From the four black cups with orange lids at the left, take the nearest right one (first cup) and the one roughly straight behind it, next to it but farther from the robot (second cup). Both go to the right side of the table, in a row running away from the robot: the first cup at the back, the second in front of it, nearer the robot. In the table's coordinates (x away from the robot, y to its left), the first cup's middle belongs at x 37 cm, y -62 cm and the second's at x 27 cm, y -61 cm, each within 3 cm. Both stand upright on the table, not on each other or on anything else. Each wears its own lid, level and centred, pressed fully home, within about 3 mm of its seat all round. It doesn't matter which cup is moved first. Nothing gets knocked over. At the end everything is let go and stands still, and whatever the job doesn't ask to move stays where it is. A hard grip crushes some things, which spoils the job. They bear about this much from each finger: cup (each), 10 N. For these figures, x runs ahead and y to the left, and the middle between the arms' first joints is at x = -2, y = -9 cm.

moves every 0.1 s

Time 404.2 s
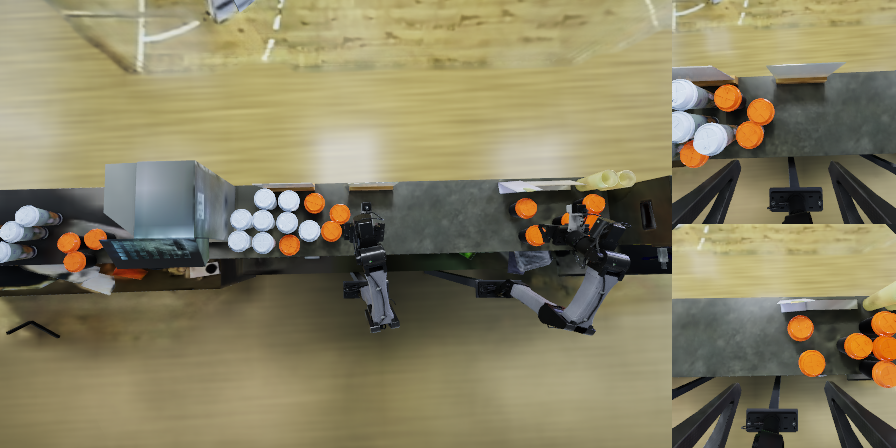C585 R700769272501587549600499501092 L525773274503589546600499496092

L497506501500502500500
L494511502499504500500
L488521505499508500500
L484525509501512500500
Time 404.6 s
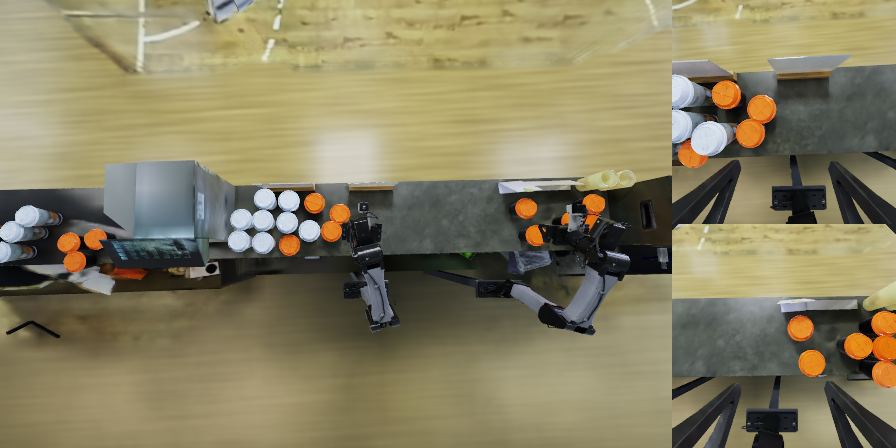C585 R700769272501587549600499501092 L522778274503590542600499494092

L480535513501518500500
L478541517502522501500
L476546520502525501500
L475548522503527501500
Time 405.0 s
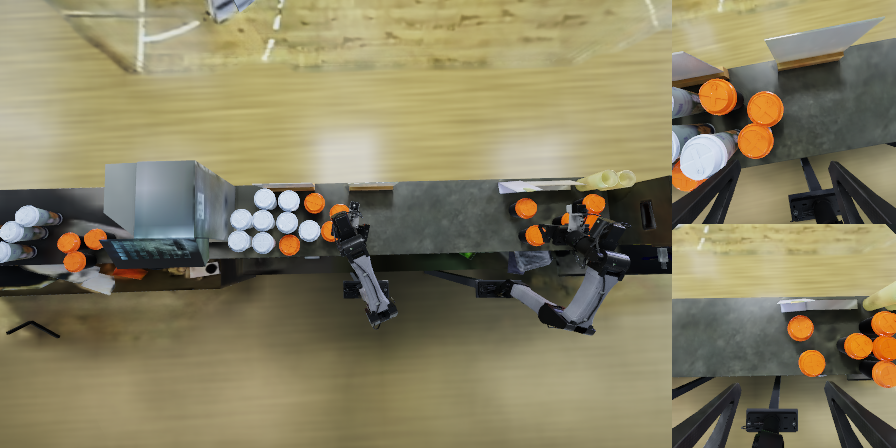C585 R700769272501587549600499501092 L513794276510592537598498479092

L476543522504527500500
L477539520504526500500
L481533518505524500500
L485531515504522500500
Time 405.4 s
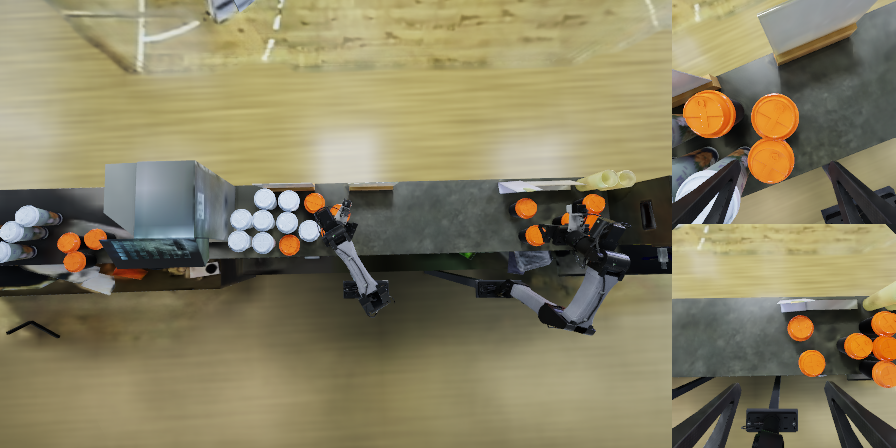C585 R700769272501587549600499501092 L505808281517593533592498460092

L489526511504518500500
L491523509503516499500
L493517507502513498500
L495514506502510498500
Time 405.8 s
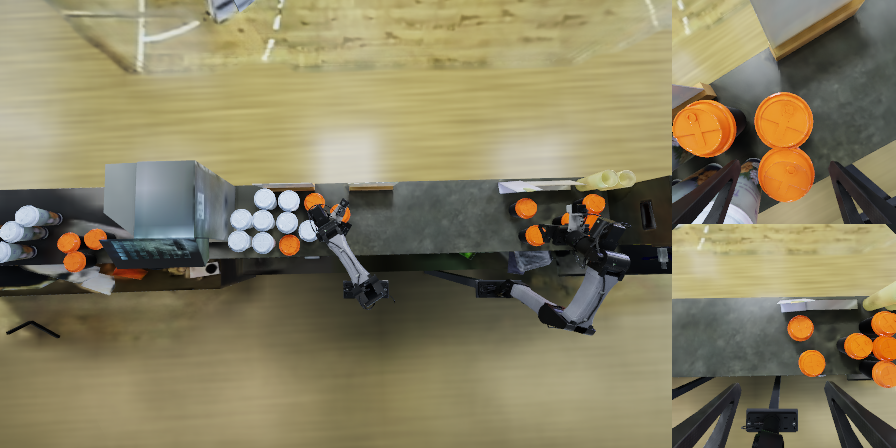C585 R700769272501587549600499501092 L501816283520593531585499448092

L499507504502507498500
L501501503503505498500
L503499502502503497500
L503499501502502496500
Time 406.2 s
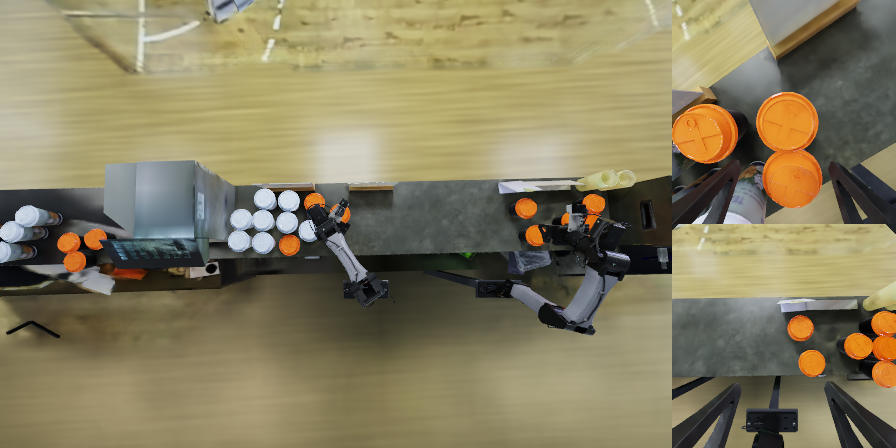C585 R700769272501587549600499501092 L500817284520593531584500445092

L504499501501502496500
L504499500501502496500
L504500500501502497500
L502499500
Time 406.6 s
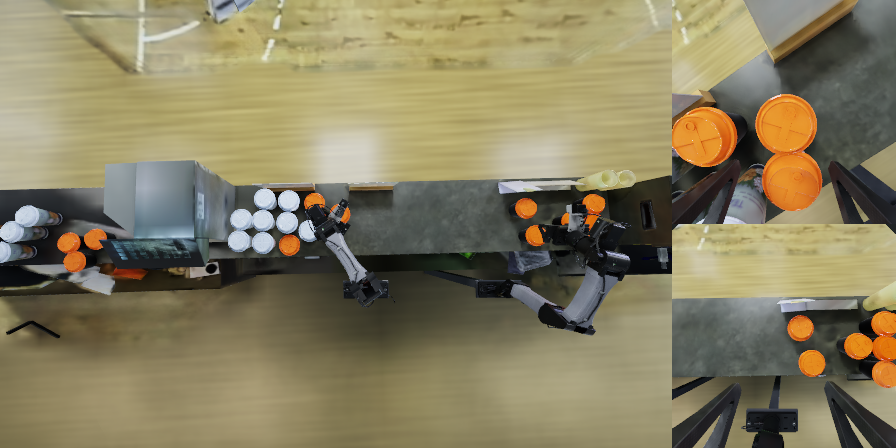C585 R700769272501587549600499501092 L500817284522592532583500444092

L501499500
hold
hold
hold
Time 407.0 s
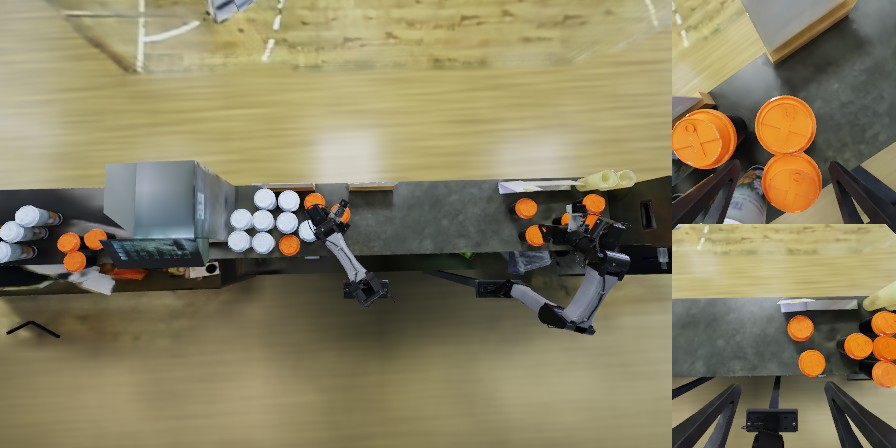C585 R700769272501587549600499501092 L501817284523592533582499443092

hold
L502505502
L503511503
L505521507
L507530508
L506526507
